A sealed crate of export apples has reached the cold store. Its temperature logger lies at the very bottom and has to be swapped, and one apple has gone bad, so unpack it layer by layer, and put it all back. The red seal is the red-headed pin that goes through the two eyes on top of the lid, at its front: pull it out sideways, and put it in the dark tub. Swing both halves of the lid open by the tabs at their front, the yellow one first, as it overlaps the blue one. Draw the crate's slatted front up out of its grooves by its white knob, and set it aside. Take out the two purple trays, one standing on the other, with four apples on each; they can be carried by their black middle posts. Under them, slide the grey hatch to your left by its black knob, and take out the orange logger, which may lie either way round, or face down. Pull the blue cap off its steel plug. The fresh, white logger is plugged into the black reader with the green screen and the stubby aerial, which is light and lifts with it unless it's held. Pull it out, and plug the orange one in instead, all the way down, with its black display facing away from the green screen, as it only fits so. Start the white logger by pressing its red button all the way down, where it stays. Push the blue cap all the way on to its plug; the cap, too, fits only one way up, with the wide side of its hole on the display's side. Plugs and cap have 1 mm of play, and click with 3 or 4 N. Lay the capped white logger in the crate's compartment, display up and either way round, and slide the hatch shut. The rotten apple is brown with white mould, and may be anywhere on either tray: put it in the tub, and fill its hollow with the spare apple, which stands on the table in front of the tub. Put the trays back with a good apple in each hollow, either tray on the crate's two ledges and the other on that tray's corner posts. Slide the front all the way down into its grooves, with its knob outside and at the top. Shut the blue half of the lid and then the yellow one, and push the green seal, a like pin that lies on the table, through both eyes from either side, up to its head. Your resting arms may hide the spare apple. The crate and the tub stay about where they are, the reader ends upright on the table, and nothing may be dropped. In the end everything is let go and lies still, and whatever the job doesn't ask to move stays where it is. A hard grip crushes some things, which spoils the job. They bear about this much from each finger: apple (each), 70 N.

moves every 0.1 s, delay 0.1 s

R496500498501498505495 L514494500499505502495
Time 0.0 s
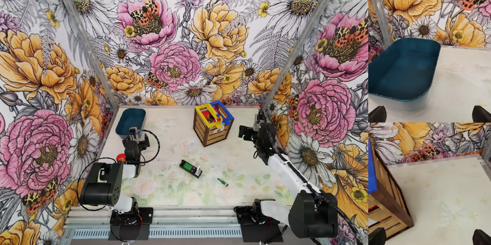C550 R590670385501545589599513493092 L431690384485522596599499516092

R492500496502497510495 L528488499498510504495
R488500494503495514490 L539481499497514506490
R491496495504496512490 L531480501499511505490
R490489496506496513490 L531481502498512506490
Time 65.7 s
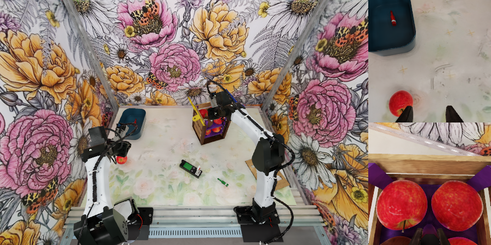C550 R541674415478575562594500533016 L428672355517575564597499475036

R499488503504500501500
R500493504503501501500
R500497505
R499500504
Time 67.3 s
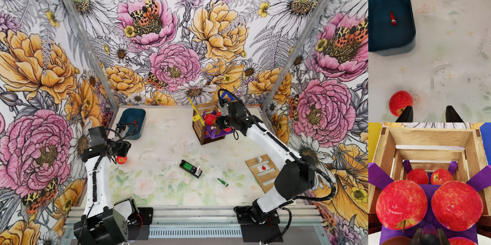C550 R550666391476570568594501533016 L428672355517575564597499475036

R511517464496501498500
R510519469495501498500
R511520466495501498500
R512521464494501498500
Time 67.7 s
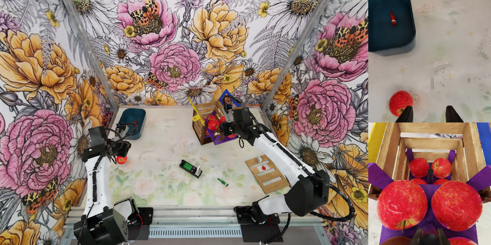C550 R552664383475568569594500533016 L428672355517575564597499475036

R511525468493501497500
R499525467490501497500
R486526466488500496500
R484530468487500496500
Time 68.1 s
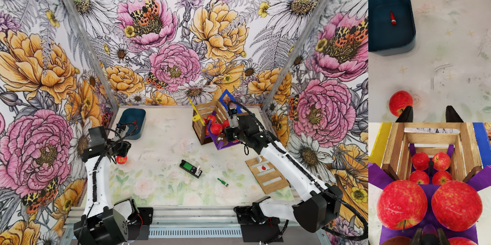C550 R553662373475567570594500534016 L428672355517575564597499475036

R480532467484501495500
R480532469483503494500
R478530469482505492500
R484525478485504493500
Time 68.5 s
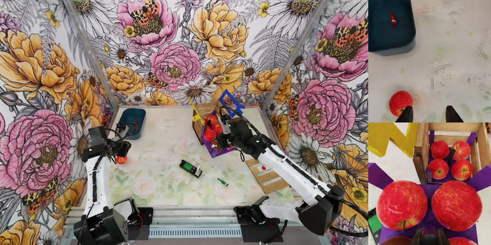C550 R544664363472572563593503538016 L428672355517575564597499475036

R482524483487505492500
R481527483487505490500
R477529481486505488500
R469530482487502488500
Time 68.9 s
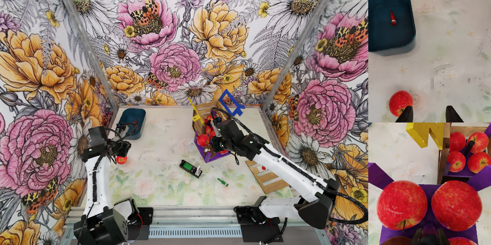C550 R532664356471576558592506539016 L428672355517575564597499475036

R469530486489502487500
R474530491492503486500
R475530497495503484500
R474530502498502483500
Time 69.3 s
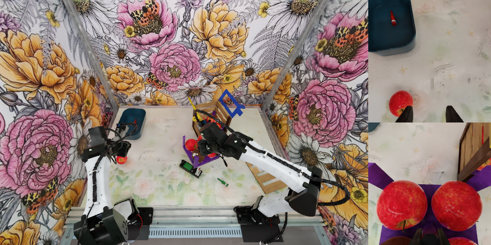C550 R519664352470579553590506542016 L428672355517575564597499475036

R475529506500501482500
R474529511503500482500
R475530514505499481500
R473529517507498480500
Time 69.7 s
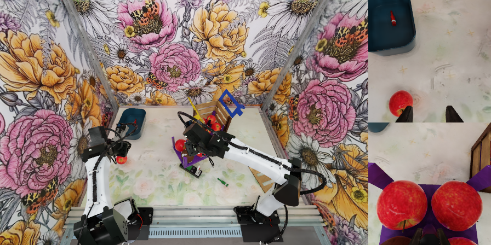C550 R504666354472579555589500546016 L428672355517575564597499475036

R485528514505499482500
R484528516506498482500
R482528518508497481500
R475527521510497481500
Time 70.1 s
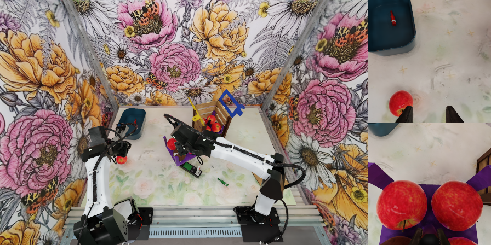C550 R495666358473576559587492550016 L428672355517575564597499475036

R474535525509498482500
R476540528508499484500
R487539525506501485500
R495542529505504489500
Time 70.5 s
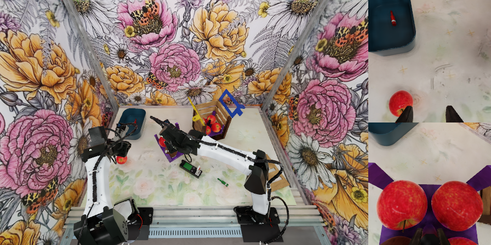C550 R483671364473573563583485553016 L428672355517575564597499475036

R501545534503506493500
R504541532503507494500
R511549536500510496500
R516559535497511498500
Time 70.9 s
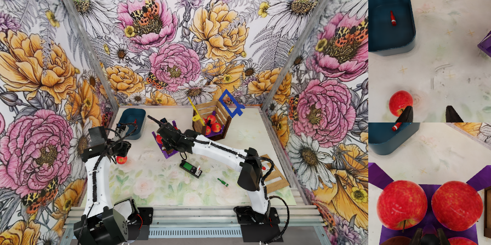C550 R480673370472570566585487550016 L428672355517575564597499475036

R518565532495511499500
R519572532493512501500
R517571530492512503500
R514567527493511504500
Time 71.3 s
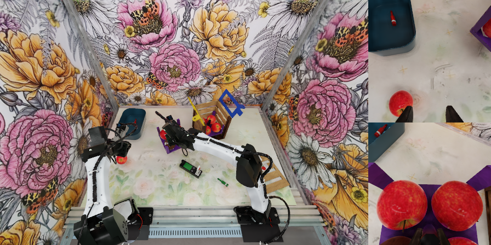C550 R484681381473569567591494542016 L428672355517575564597499475036

R510556517494508501500
R508553510495506499500
R507552505496504498500
R508554504495504496500
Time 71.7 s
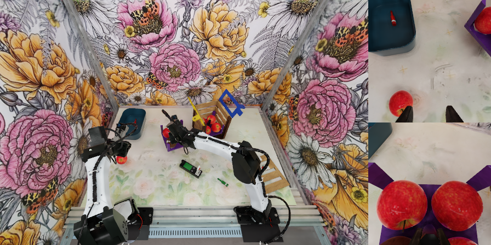C550 R486688387473568568593502536016 L428672355517575564597499475036

R508553501495503495500
R509552501495504493500
R511550501495504493500
R511550501495504493500
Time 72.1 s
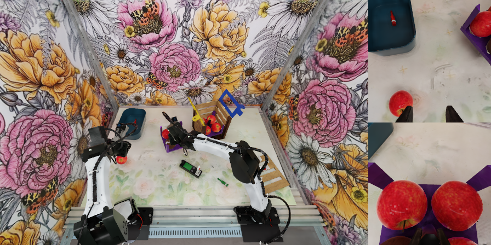C550 R485693387471568567593505536016 L428672355517575564597499475036

R512551500496503492500
R513552499495503492500
R513553499495503492500
R513549499495503492500
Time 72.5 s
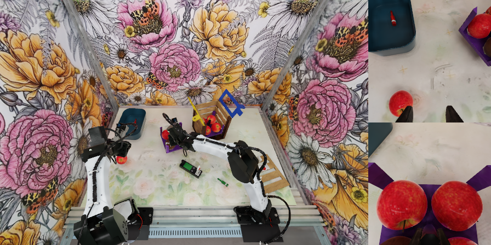C550 R485695387470568567593505536016 L428672355517575564597499475036

R513546499495503492500
R513543499495503492500
R513541500496503492500
R514542499496503492500
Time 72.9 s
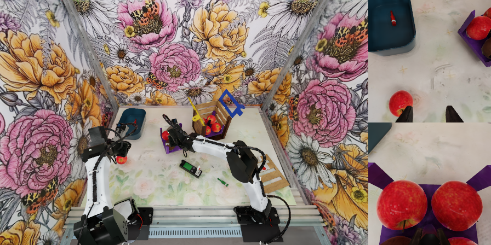C550 R485696388470568567593505536016 L428672355517575564597499475036

R514542499495503491500
R514539499495503491500
R512528499496503493500
R510512498498502495500
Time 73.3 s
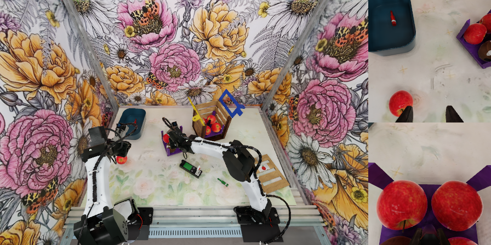C550 R486705388473571566594503535016 L428672355517575564597499475036

R508505498499502497500
R507504498499501497500
R506504497499501497500
R505504497
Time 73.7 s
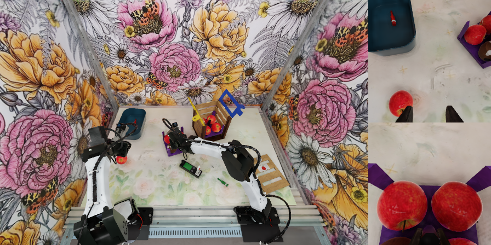C550 R487706388476571567594501533016 L428672355517575564597499475036

R504504497
R503503497
R503503496
R503503497
R502503497
R502503497
R502503497
R502503497
R502503497
R502503497
R502503497
R502503497
R502503497
R502503497498499499517
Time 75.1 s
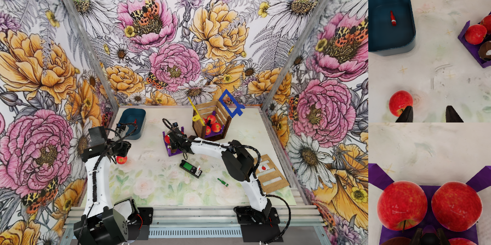C550 R487706388477571567594500533016 L428672355517575564597499475036

R502503497498500499517
R500503497498499500511
R496505497
R495505498
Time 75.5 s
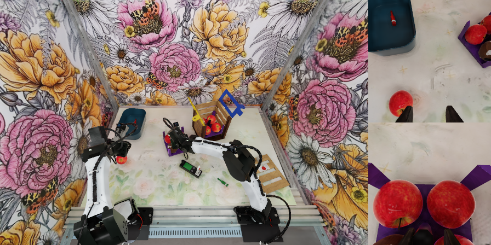C550 R489705388478571567595499532031 L428672355517575564597499475036

R496505498
R498491493
R501476487
R504463483
R504451481
R512452480507500502500
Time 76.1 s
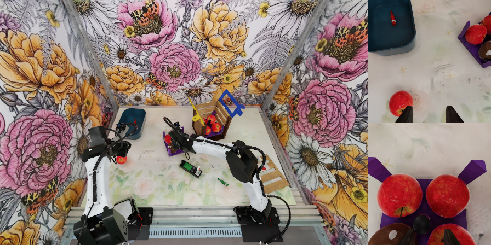C550 R491700384479574564595499533031 L428672355517575564597499475036

R520458479511500502500
R522470484512501501500
R522473490517502502500
R522473492521501503500
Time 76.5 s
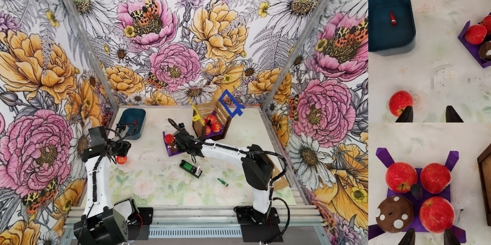C550 R499692375479570568594497533031 L428672355517575564597499475036

R528473489523501503500
R528465492524501504500
R527459496525502506500
R527460498524503506500
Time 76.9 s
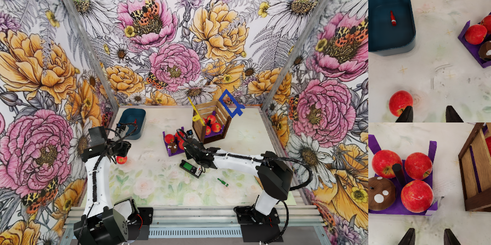C550 R510692368479562575594491533031 L428672355517575564597499475036

R530463502519505505500
R532465506515507504500
R535467509511508504500
R538470517506508503500
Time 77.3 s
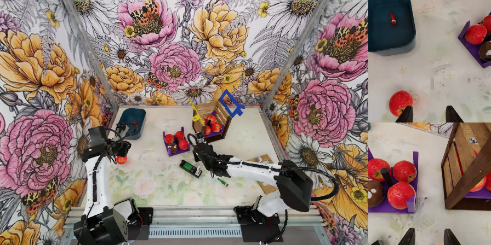C550 R521685365480552583595489529031 L428672355517575564597499475036

R539474523501506502500
R535479524498504501500
R527482527494499500500
R518479532491494500500
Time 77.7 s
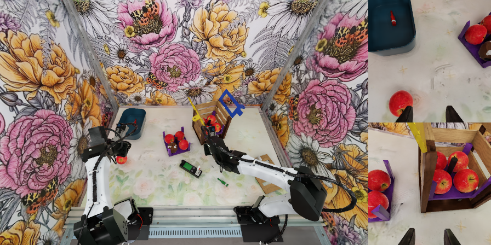C550 R536680372487552584598491520031 L428672355517575564597499475036

R514476537490492501500
R505484527493492501500
R504495525490490499500
R506500527487489498500
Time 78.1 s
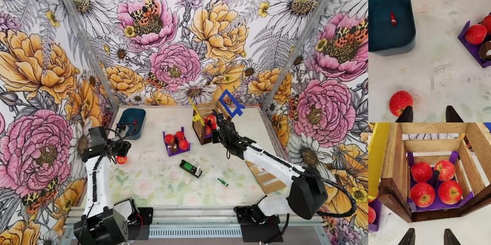C550 R544674382484560578597496523031 L428672355517575564597499475036

R510494537486489499500
R508499541490492500500
R498511537492491500500
R492521531494492499500
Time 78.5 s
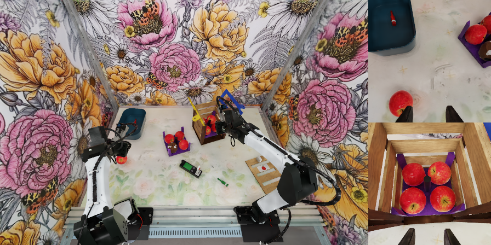C550 R549673393482568571597499526031 L428672355517575564597499475036

R488522528496493499500
R489514526500495500500
R491506526503497501500
R492502525505498501500
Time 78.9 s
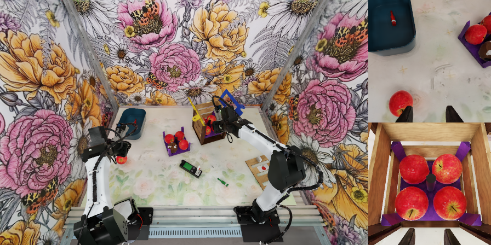C550 R547683398479575563595501531031 L428672355517575564597499475036

R492499526507498501500
R493497525507498501500
R493496525507498501500
R493495524507499501500
